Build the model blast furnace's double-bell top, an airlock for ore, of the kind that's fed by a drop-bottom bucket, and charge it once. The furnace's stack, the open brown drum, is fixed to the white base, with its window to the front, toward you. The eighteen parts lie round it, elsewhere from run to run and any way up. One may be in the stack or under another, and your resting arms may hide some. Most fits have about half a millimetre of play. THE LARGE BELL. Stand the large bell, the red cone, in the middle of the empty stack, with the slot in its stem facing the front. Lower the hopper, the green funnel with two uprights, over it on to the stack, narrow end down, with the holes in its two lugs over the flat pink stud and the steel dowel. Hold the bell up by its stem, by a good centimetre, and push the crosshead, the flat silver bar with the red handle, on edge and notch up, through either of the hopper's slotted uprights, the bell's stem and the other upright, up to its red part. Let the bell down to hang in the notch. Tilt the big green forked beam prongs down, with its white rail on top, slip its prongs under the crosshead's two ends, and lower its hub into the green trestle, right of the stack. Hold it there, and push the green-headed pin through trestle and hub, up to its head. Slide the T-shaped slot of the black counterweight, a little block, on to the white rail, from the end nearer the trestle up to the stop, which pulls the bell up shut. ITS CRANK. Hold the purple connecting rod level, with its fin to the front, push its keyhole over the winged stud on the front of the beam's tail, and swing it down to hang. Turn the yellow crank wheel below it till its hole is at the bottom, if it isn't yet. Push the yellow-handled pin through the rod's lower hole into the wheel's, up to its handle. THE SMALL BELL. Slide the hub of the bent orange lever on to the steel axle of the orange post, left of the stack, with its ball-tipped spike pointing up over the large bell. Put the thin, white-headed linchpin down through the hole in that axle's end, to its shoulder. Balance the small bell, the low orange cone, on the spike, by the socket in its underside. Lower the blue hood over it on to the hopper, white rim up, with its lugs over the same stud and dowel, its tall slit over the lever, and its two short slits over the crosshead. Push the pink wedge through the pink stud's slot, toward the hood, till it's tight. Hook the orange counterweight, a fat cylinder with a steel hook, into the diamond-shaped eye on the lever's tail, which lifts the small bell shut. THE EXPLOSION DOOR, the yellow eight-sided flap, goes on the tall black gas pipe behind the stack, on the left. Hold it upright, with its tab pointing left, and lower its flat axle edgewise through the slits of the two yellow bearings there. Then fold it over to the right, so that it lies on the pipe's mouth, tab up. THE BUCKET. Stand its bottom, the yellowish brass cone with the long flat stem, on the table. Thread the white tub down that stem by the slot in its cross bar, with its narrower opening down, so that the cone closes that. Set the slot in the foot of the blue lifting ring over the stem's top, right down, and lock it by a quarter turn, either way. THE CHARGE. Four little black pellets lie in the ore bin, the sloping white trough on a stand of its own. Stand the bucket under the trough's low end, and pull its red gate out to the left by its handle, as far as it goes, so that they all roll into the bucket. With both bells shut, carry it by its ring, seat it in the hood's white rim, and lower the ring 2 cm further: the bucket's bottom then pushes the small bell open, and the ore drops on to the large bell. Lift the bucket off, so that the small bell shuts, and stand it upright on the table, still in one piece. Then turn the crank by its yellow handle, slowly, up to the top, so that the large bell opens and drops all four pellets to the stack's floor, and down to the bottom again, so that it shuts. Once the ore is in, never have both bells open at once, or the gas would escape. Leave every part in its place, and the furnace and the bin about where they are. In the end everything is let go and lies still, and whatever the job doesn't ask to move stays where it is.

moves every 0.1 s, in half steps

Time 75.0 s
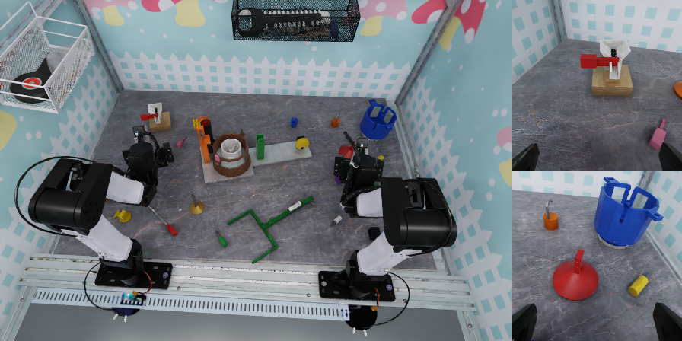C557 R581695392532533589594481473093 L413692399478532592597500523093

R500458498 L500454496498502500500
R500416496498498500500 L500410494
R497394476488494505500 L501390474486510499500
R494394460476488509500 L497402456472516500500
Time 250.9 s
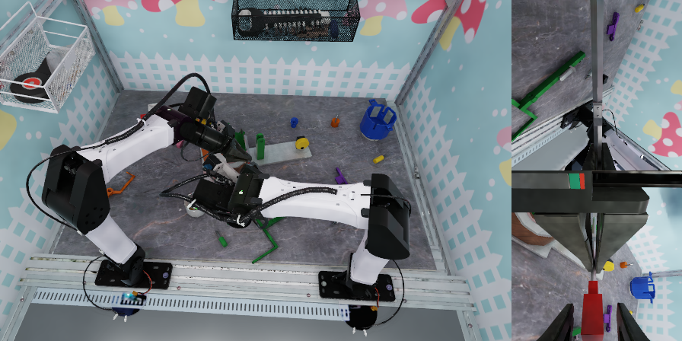C557 R496665355512543590555422530035 L497667365583555492554422531005

hold
hold
hold
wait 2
R500502500500500498465
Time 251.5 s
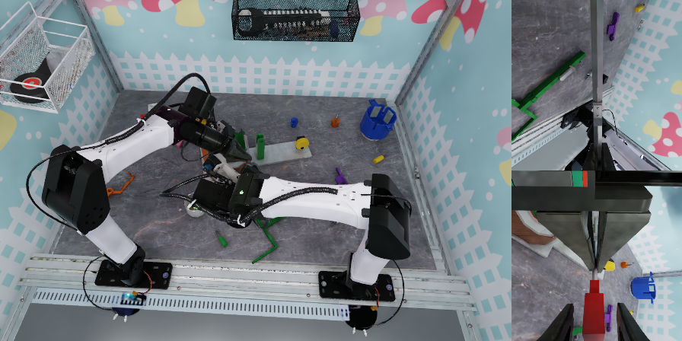C557 R496665355512543589555422530024 L497667365583555492554422531005

R500502500500500498465
R500502500500500498486
R500500500502500498487
R500500500500500498487
R500502500500500498487
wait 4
L500502500500500500528
L500502500500500500528
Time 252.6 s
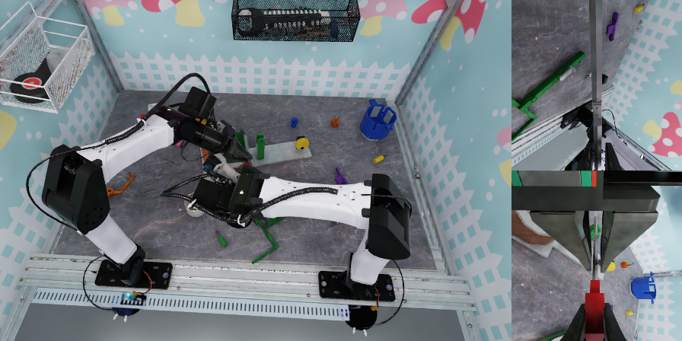C557 R496665355512543589555422530013 L497667365583555492554422531021

L500502500500500500521
hold
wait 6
R515504477505500514490 L482490501
R531506454507502526490 L466476502
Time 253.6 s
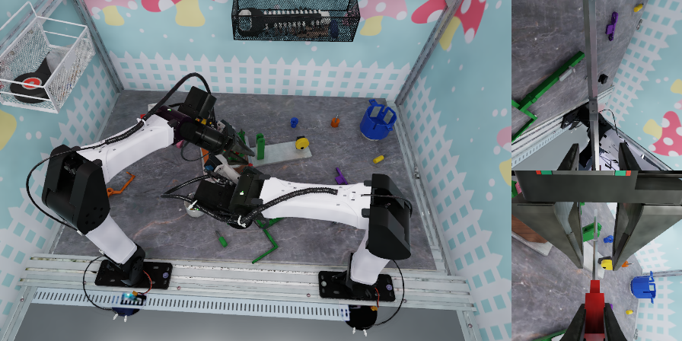C557 R498667353512544589555422531013 L496666365583554492554422530031

R539504446510502531490 L462472500
R541488438512504543490 L454462501502500504500
R544486437515506549490 L452460497502502506500
R545488445515508545490 L456460493502502506500
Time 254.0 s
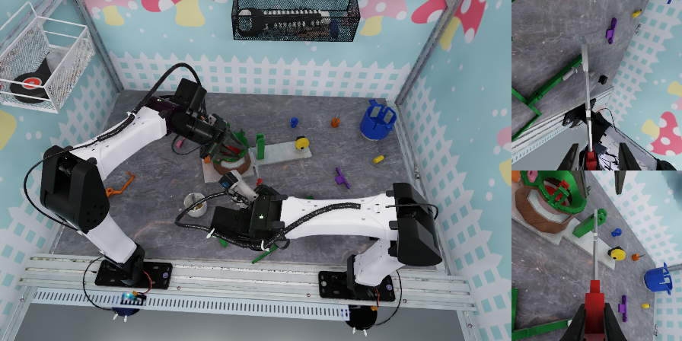C557 R503669343504543590566431530013 L490662368583556493555422531031

R549492443517508545490 L464468498507502516500
R551492441517510549490 L474478499509500526500
R547492449516508543490 L480486503510500527500
R530500462515510547490 L479502515510496537500
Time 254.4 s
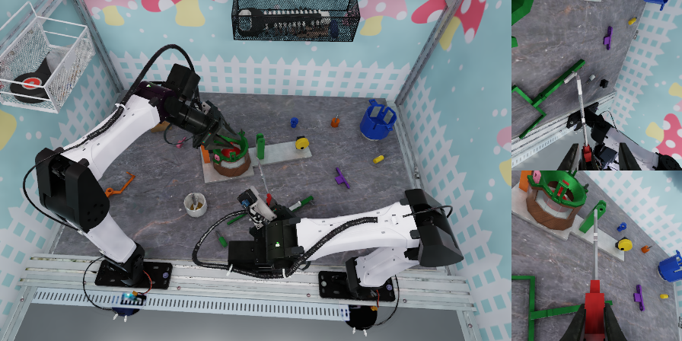C557 R508670333498540592579444526013 L487655370579561498560424525031

R514510473515510553490 L481518519509496548500
R485526489513508555490 L479518523511494553500
R458534502511506557490 L475516523515494555500
R454520509511506549490 L473518514511494545500
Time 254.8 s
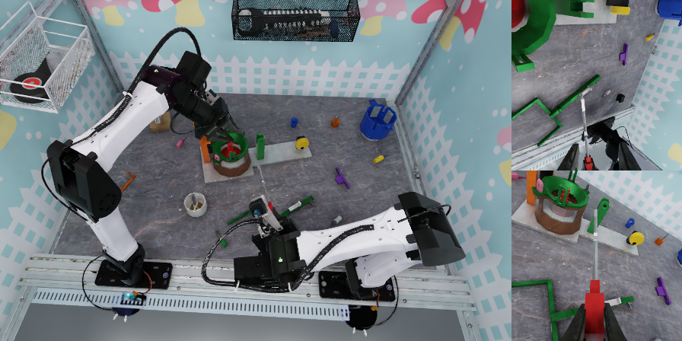C557 R507675331492536593590462522013 L487654375566575504573435520031

R443522513511504547490 L471522514511492547506
R439526518511504545490 L469524520511492551506
R439532520510504543490 L472532528515492555505
R437528518510502541490 L470544530517492559500
